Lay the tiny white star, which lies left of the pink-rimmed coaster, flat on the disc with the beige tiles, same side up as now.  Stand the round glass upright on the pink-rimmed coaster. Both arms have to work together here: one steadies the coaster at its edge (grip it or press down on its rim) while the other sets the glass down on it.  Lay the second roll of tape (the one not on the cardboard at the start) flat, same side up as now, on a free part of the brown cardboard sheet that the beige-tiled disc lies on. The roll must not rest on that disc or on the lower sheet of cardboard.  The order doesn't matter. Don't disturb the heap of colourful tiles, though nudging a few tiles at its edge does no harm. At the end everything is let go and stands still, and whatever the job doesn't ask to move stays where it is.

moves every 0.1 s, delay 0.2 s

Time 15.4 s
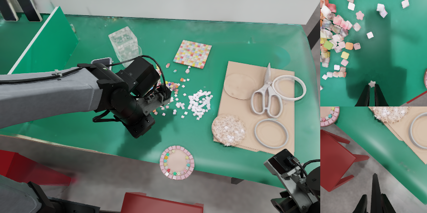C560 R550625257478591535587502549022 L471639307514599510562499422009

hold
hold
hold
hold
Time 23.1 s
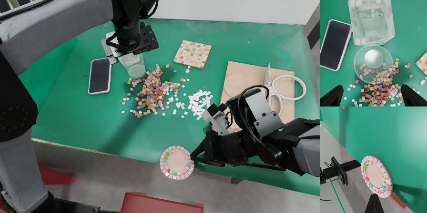C560 R505636281425566503566575501000 L466615356484591538593501538090

L500493499
L499496498
L499497497
L499497497
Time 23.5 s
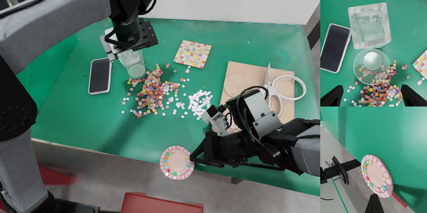C560 R505636280425566502566575499000 L466613358485590540593499537090

L499497498
L499497498
L500498499
hold
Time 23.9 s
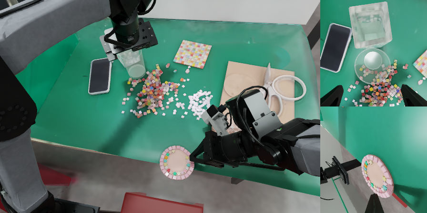C560 R505636280425566502566575499000 L466613357484590540593500537090

hold
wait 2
R501509501 L499510503
R502517503 L498518507
R502522504 L496530511
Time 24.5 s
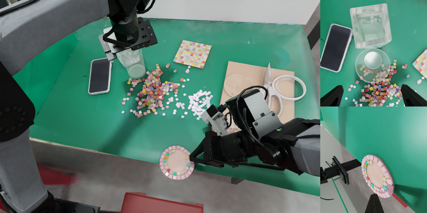C560 R505636280425566502566575499000 L466612357485590540593499537090

R502523504 L495542515
R502517503 L497545517
R503514501 L499547518
R504512498 L501546516
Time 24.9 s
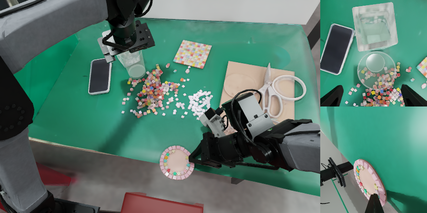C560 R504642281425566501566575498000 L463615359484590540592499538090

R504511497 L502545513
R505511495 L503537509
R507510495 L503531506
R508510494 L502528504498501501500
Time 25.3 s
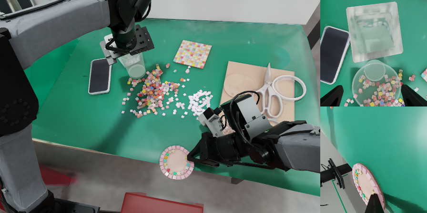C560 R504643282424565502565576499000 L462621363484590541592498538090

R508511494 L502527502497501502500
R507511494 L501527501497501502500
R507510494 L501527501496501502500
R507510494498500497500 L500525500497501502467
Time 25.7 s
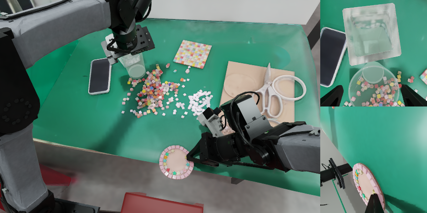C560 R503644282423564502564577501000 L463622364485589542592497538090

R507510494497501497500 L501516500498501501467
R507509495497501497500 L501505501500501500482
R507508496497501496500 L500503500500500500489
R506508496496501496500 L500503500499500500489
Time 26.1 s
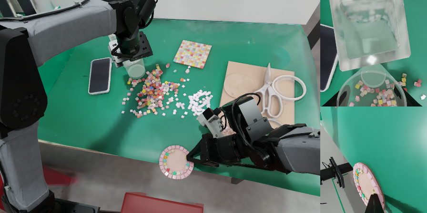C560 R503644282422563503563578503000 L463628364484590540593500537069

R506508495496501496500 L500503500499500500489
R506507495496501496500 L501497499
R506507495496501496500 L501492498
R506507495496502496500 L502485498
R505507495496502496500 L502479497
R505507496496502496500 L503475497
R505507496496501496500 L503471497
